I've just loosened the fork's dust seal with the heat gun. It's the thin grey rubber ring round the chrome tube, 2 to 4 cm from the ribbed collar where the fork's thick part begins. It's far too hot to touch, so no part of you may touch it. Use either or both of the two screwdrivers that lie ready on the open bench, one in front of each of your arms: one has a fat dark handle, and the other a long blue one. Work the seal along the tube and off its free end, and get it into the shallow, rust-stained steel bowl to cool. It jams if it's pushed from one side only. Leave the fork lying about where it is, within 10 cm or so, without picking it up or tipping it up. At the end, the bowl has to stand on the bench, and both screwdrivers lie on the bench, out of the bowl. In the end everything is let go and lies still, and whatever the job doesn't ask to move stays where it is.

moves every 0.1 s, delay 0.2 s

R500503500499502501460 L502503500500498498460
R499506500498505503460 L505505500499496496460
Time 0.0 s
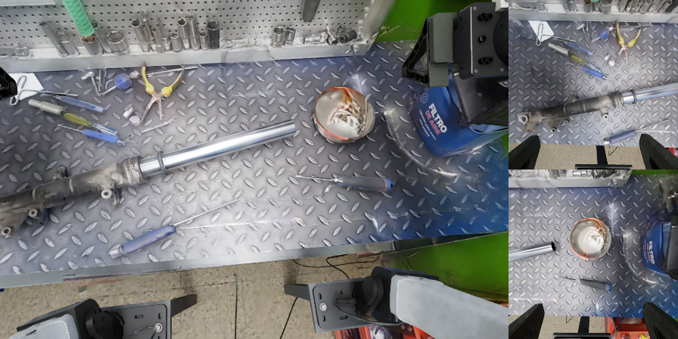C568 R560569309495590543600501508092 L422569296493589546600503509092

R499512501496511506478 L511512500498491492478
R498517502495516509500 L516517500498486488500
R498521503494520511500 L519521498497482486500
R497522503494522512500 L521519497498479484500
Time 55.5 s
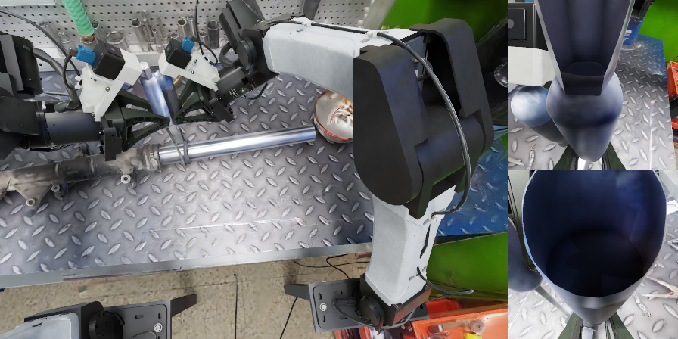C568 R467611315415542470475517595022 L469598310583541539545493411021

R500500498
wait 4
R499499499
R499499500
R498500500 L501501500
R498499500 L501501500499501500490
R498499501 L502501500
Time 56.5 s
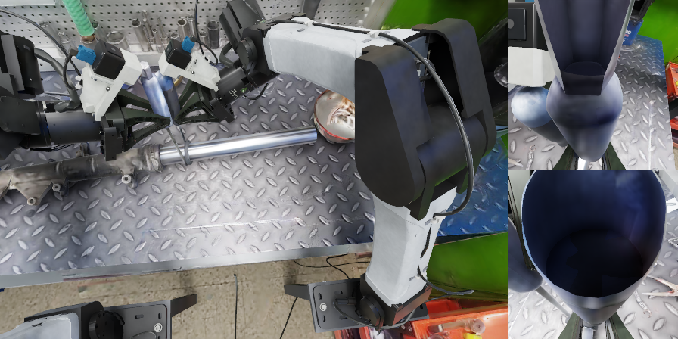C568 R467611315415543470476518595022 L469598310583541538545492411021

R498499501 L502501501
R498499501 L503501500500502500490
R498500501 L504501500
R498499501 L504501501
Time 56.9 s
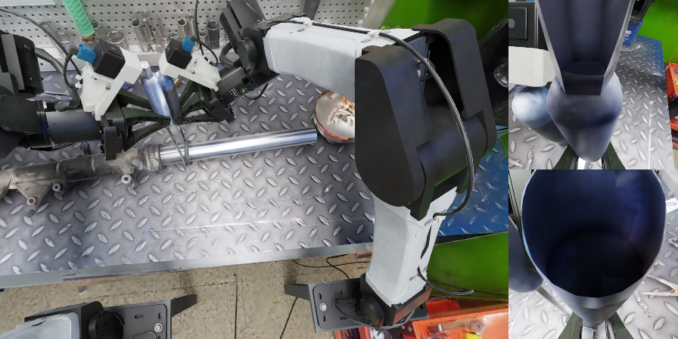C568 R467611315415543470476518595022 L469598310583541538545492411021

R497499501 L504501500
R497499501 L504501500
R497499501 L503501500
R497499501 L502501500
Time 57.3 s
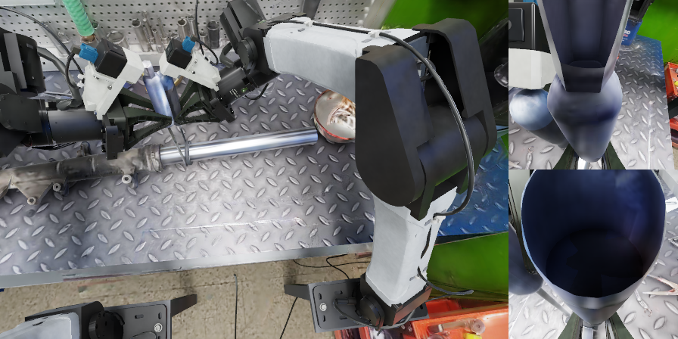C568 R467611315415543470476518595022 L469598310583541537544492411021

R497499501 L502501500
R497499501
R497499501
R497499500
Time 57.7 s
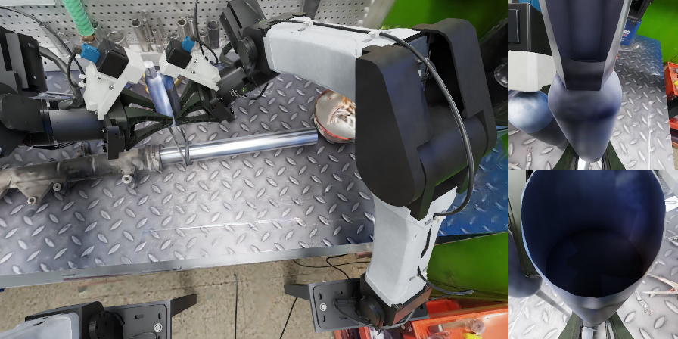C568 R467611315415544470476519595022 L470598310583541537544492411021

R497499500
R498499500
R498499500
R498499500501498502490
R498499500501498502490
R498499500502499502490
R498499499502499503490
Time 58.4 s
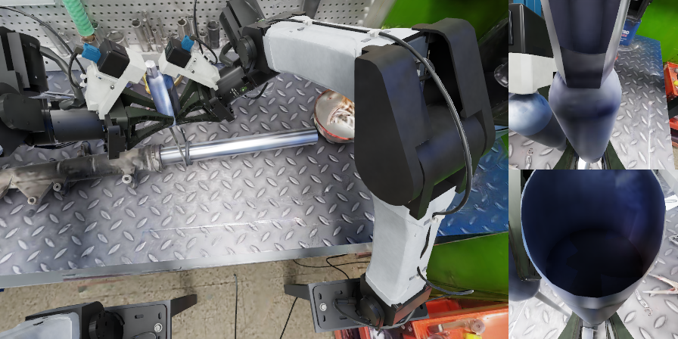C568 R467611315415544470477520595022 L470598310583541537544492410021

hold
hold
R502502499
R502503499
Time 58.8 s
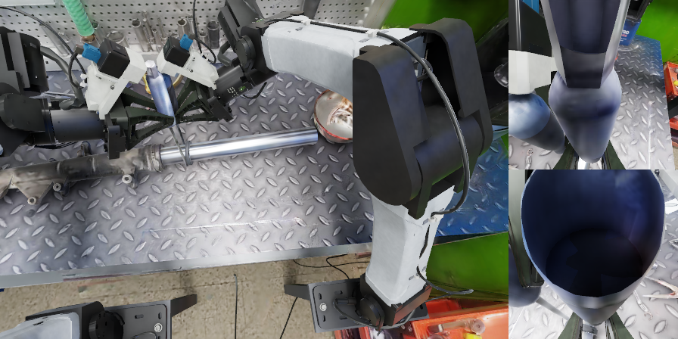C568 R466610315415542469475519595022 L470598310583541537544492410021

R502503500
R502502500
R503502500
R502502500
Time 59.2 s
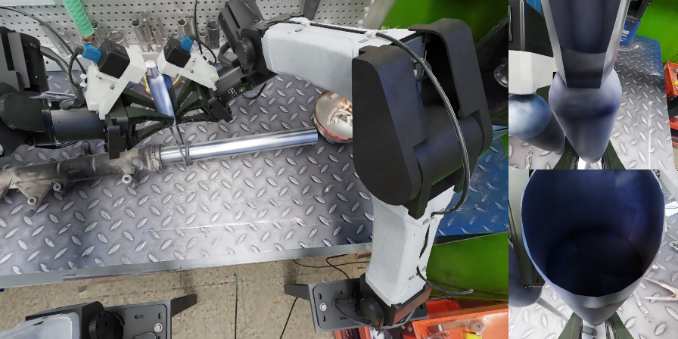C568 R466611315414541469474518595022 L470598310584541537543492410021

R502502501
R502502501
R502502501
R502501503
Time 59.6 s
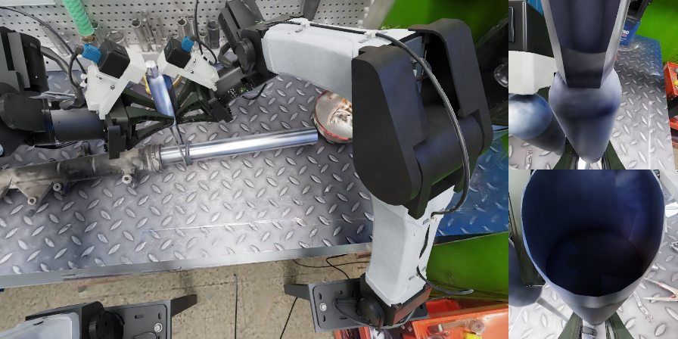C568 R466611315414541469474518595022 L470598310584541537543492410021

R501500505501501499490
R500498510501502498490
R499496515501504498490
R497495521497509495490
R496495527492514493490
R496495531488518491490
R497494534487520490490
R499494536487522489490
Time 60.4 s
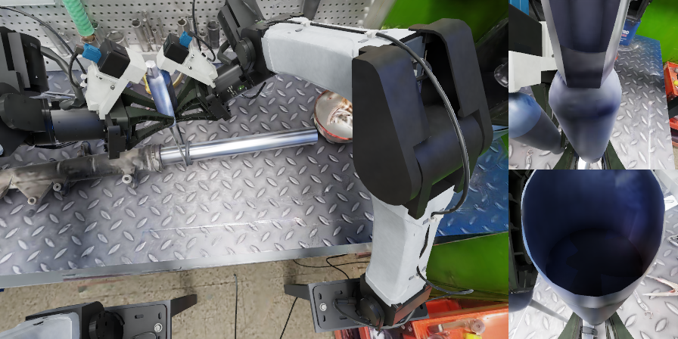C568 R466611317414543472483527595022 L470598310584541537543492410021

R501494537487523489490
R504494538487524489490
R506493538487525489490
R508492538488525489490
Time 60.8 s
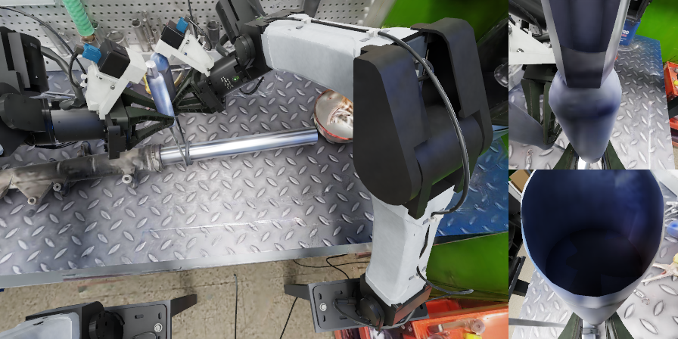C568 R465611323415548480503544590022 L470598310584541537543492410021

R510491537488526490490
R512490537488527491490
R515489537488527491490
R519488537488528491490
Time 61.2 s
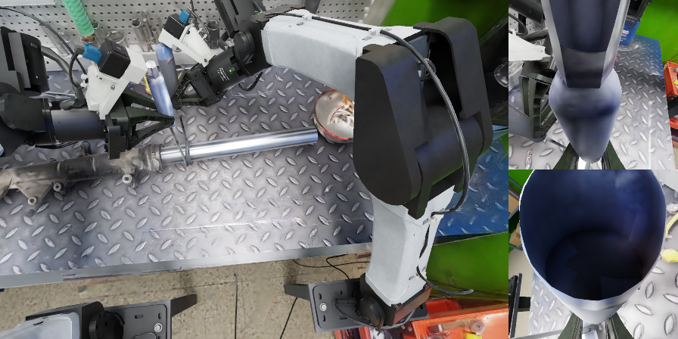C568 R465613328418555488526555579022 L470598310584541537543492410021

R520487537490529491490
R523487537490529491490
R525487537491530491490
R526486536492530491490
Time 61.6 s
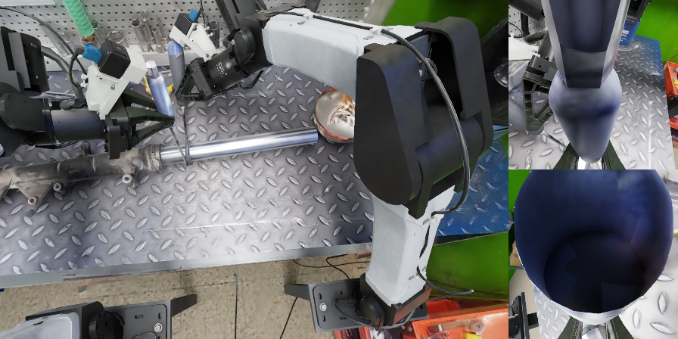C568 R468616332422562495547564562022 L470598310584541537543492410021

R527486535493530491490
R529486533494531491490
R531486532495531491490
R532486530496531490490
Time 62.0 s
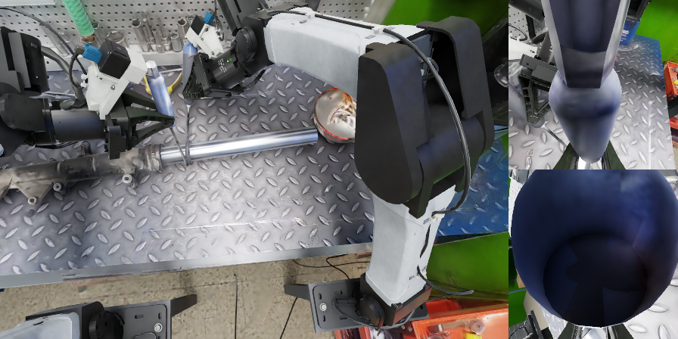C568 R470619335427568500562567541022 L470598310584541537543492410021

R533486528497531489490
R535486526498532489490
R535486525499532489490
R536486523499531488490
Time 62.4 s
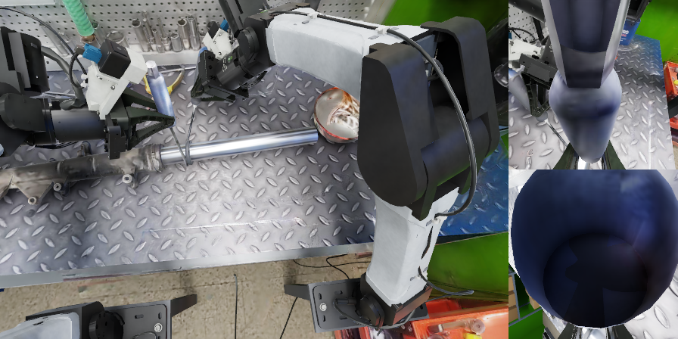C568 R475622337434575506575565511022 L470598310584541537543492410021

R537486521499530488490
R537486519500530488490
R538486517500531487490
R538486514500531487490
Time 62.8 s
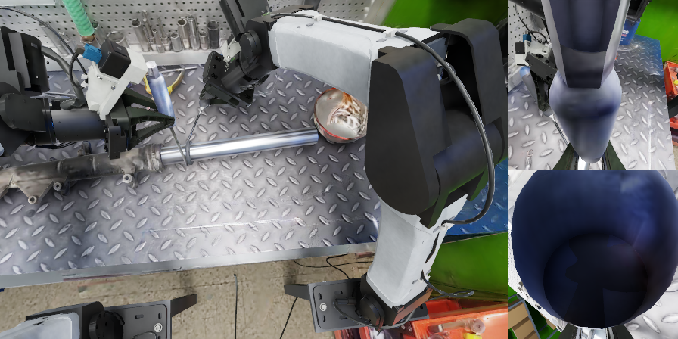C568 R479624337441580510579560486022 L470598310584541537543492410021

R539486513501530487490
R539486510501530487490
R538486507500530487490
R538487504500530486490
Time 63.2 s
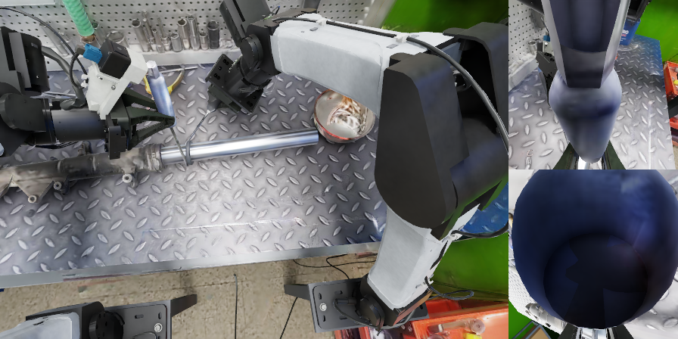C568 R484625335451586515575550457022 L470598310584541537543492410021

R538487502500529486490
R536487500501527487490
R534488500502524488490
R532488502503520488490
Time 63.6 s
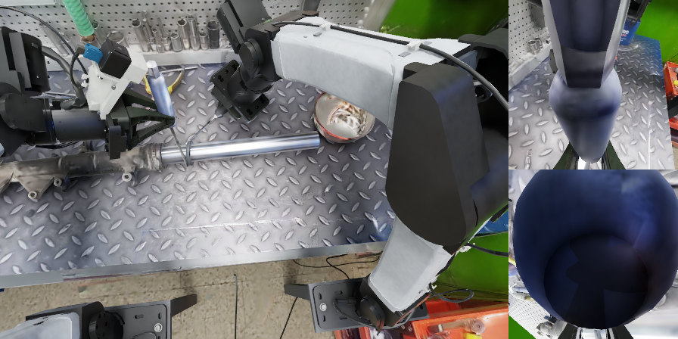C568 R489626331462591517563539433022 L471598310584541536543492410021

R529488503504517488490
R528489504504515488490
R528489504505514488490
R528489505505513488490
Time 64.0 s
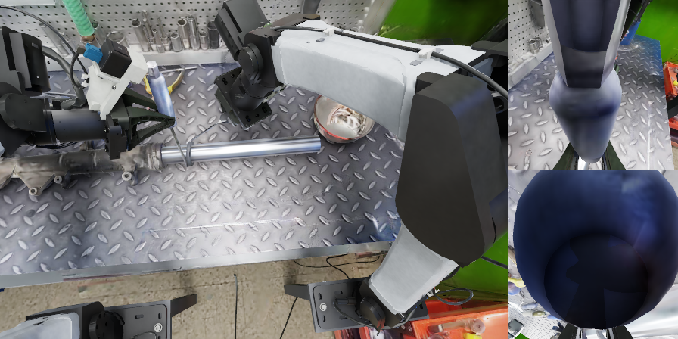C568 R492626328468593517550532420022 L471598310584541536543491410021

R528489505506512488490
R527490505506511488490
R525490508507508488490
R524491510507504489490
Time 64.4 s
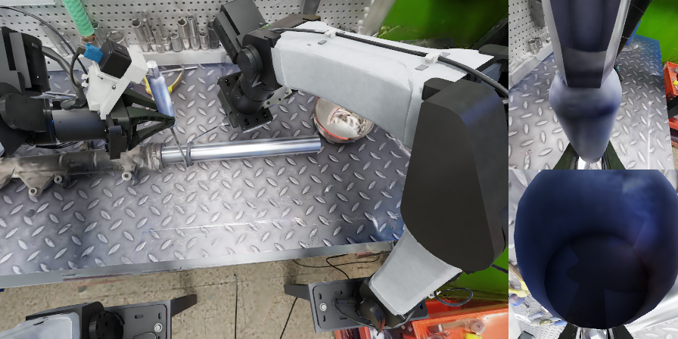C568 R494626326471594517541528414022 L471598310584541536543491410021

R523491511508502489490
R523491512508501489490
R523491512508501489490
R522491512509500489490
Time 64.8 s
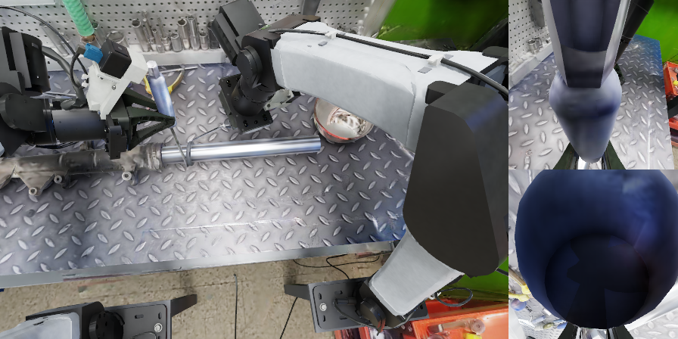C568 R495626325473595517537527411022 L471598310584541536543492410021

R520491511508500490490
R519493512508499490490
R515494511507499492490
R510497511506500494490
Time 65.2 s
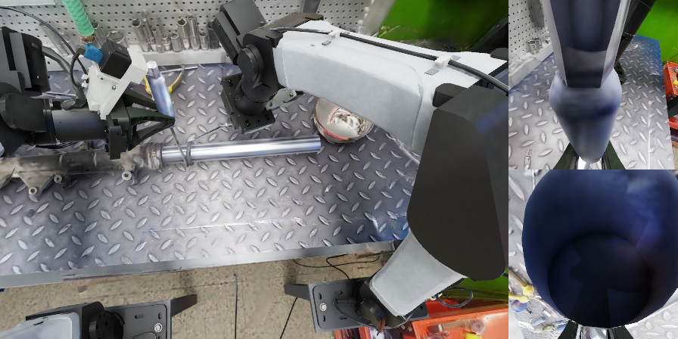C568 R497625325476595518538527412022 L471598310584541536543492410021

R504497513506502498490
R502497511504503500490
R500497508503503501490
R498497505501503501490
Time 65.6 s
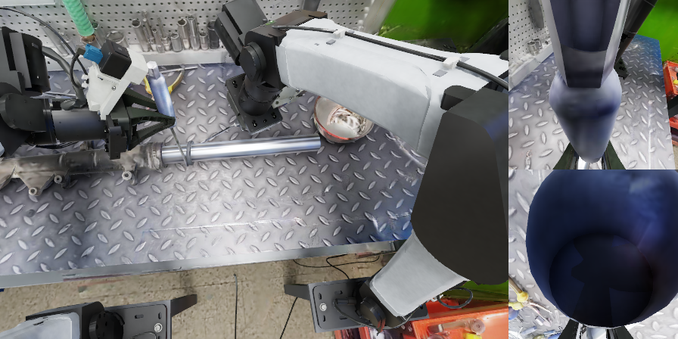C568 R500624326483596521543527414022 L471598310584541536543493410021

R497498503
R496498502
R497498502
R497498502
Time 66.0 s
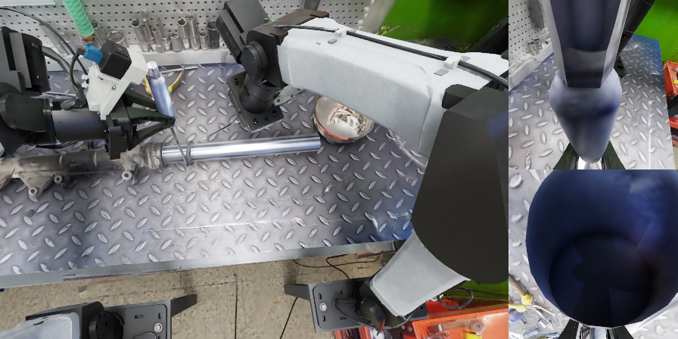C568 R501624327483596522542527413022 L471598310584541536543493410021

R497498502
R497498502
R497499501
R498500500
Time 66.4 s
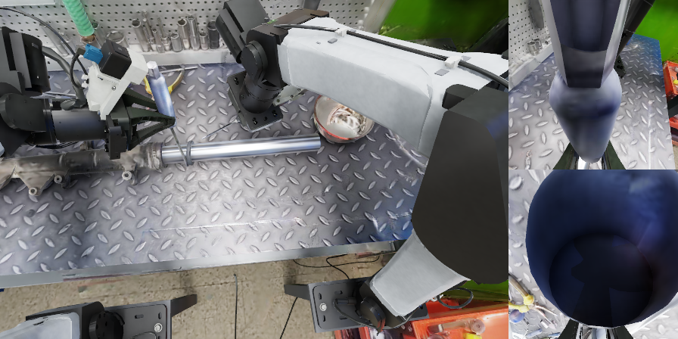C568 R501624327483596523540528413022 L471598310584541536543493410021

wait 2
R499501499
R498502498
R497502497500498500490
R497503496
R497503494
R496504491498498499490
R495505491498497499490
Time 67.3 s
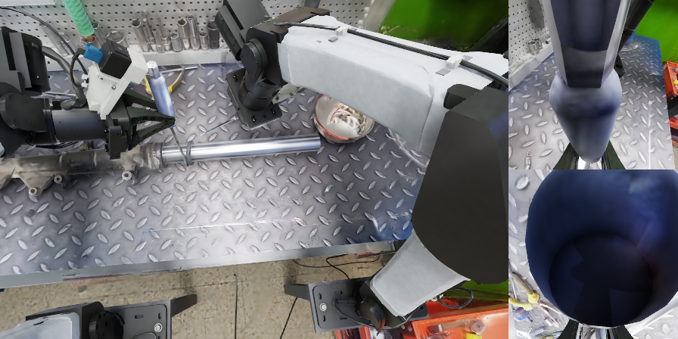C568 R500623328482595524540530413022 L471598310584541536543492410021

R495505491498497499490
R497505492498498499490
R497505493
R498505494
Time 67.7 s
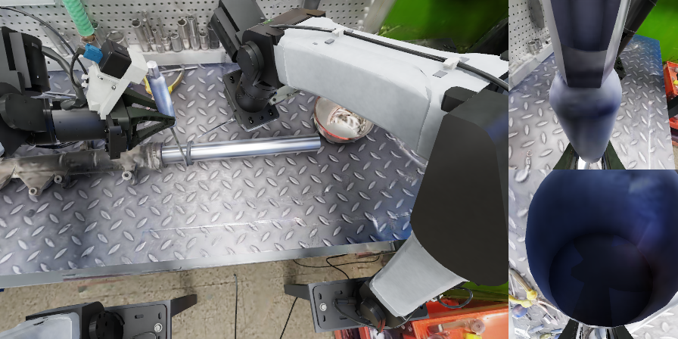C568 R499623327482595524541530414022 L471598310584541536543492410021

R499505494
R499505494
R500505494
R500505495
R501505496
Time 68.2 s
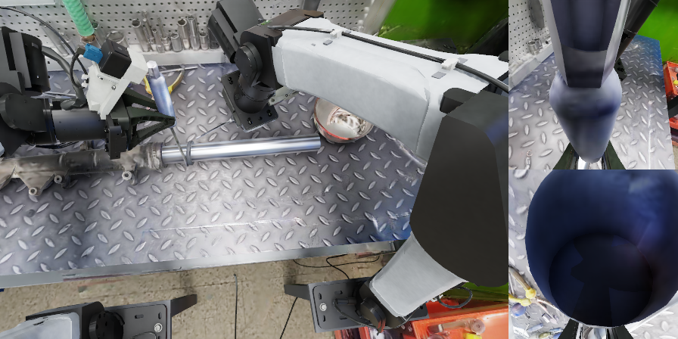C568 R498623326481595524542530414022 L471598310584541536543492410021

R502505496
R502505496
R501505497
R501505497
R501504497
R501504497
R501504498
R501503499
hold
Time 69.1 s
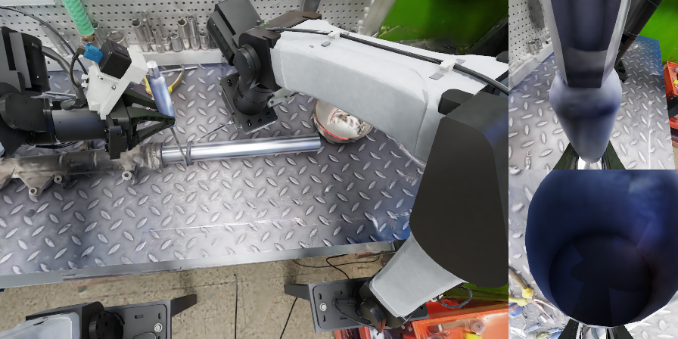C568 R498624325482596523543529414022 L471598310584541536543492410021

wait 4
R499500500
R498501500500499500490
R497501499
R496501499
R495500499500498500490
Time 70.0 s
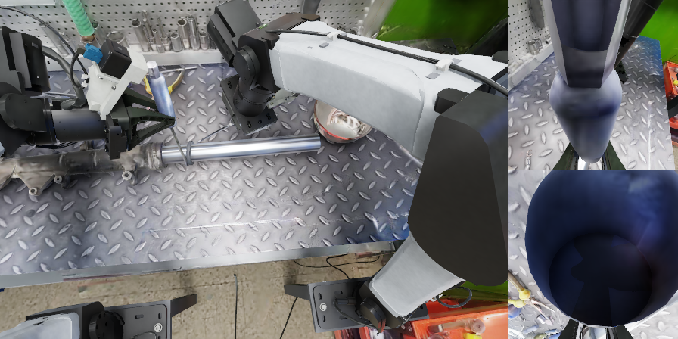C568 R498625325482596522543527414021 L471598310584541536543492410021

R495500500
R494499501
R493497502
R493495503502498501490
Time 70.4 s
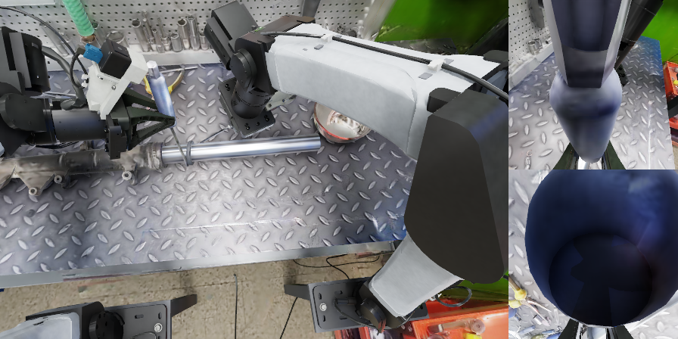C568 R497626324483596521544526414021 L471598310584541536543492410021

R492494504502498501490
R491493505502498502490
R490493505503498502490
R489493505503498502490
R489492505503498502490
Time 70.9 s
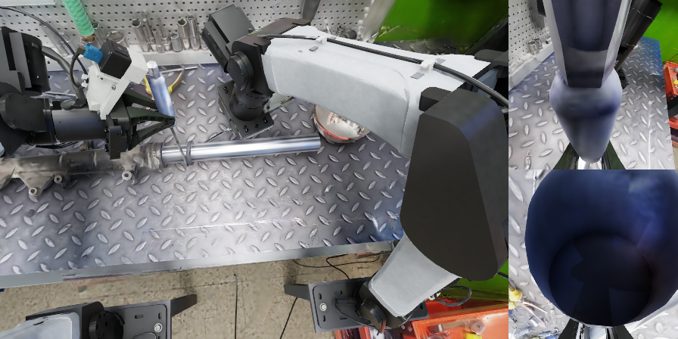C568 R497627324483597520545525414021 L471598310584541536543492410021

R488492505503498502490
R488492505503498502490
R488492506503498502490
R489492506502498502490
R489492505502498503490
R490493505503498503490
R491493505503499503490
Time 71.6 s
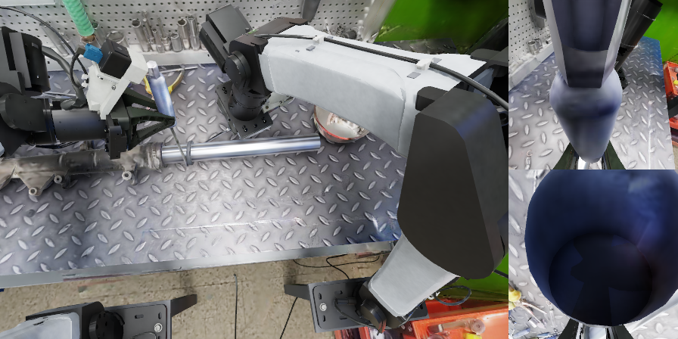C568 R496627324484597520546525415021 L471598310584541537543492410021

R492494504502499503490
R495494503
R499497501
R499497501
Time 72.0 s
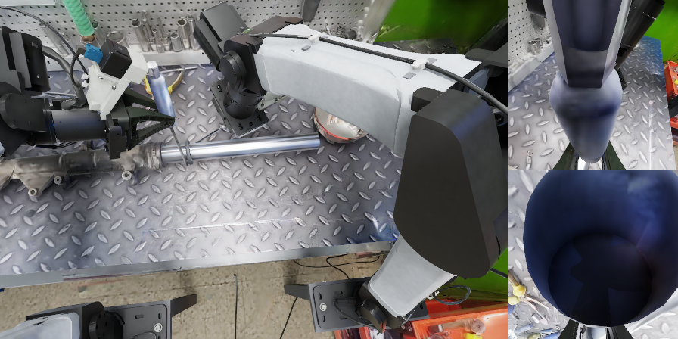C568 R494626325483596522547527416021 L470598311583541537543493410021

R499497501
R499497501
R499497501
R499497501
R499497501
R499497501
R499498500
hold
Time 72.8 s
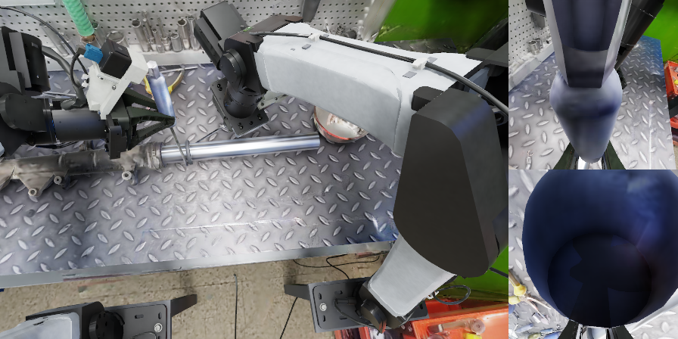C568 R494625325483596521547527416021 L470598311583541537543493410021

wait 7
R501498501 L500499498
R502498502 L500499497
R503496504 L499499494
R505495507 L499498490501499500490
R505492510501498499490 L498498488
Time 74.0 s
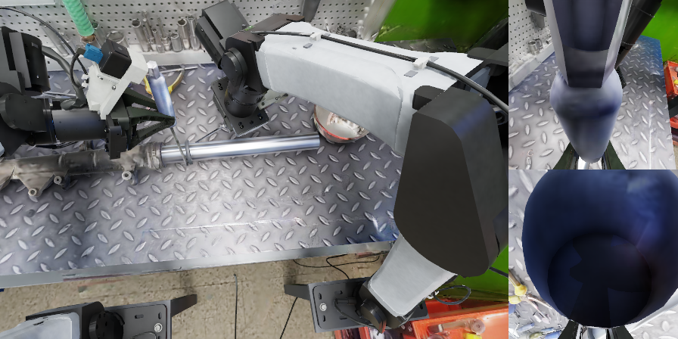C568 R494625325482596521546527415021 L470598310584541537543493410021

R505491512501497499490 L498497487501498500490
R505493513501495498490 L495498489501497500490
R511501510500494493490 L493500490500496500490
R515509509499494490490 L490500492500495500490
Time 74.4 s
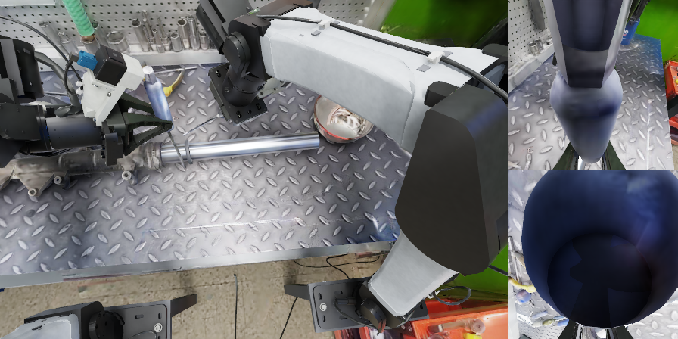C568 R491619328474594522544532416021 L470597308583541538544495410021

R513513509499494489490 L489500493500495500490
R508517507498493489490 L491500494500495500490
R505519505498492489490 L492500494500496500490
R502520504499492489490 L495501495
